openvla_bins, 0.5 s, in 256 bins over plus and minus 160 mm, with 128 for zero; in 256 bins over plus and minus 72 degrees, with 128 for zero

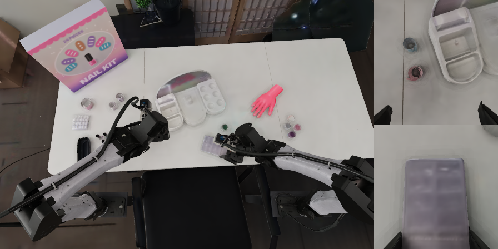R 158 102 894, -53 8 84, 32 -90 29, 67. L -128 9 813, 8 -24 97, 99 -6 -9, 91. Camera 898, -1 -31 -95

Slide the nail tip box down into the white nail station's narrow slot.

79 112 81 149 114 147 155 173 133 88 87 136 86 255
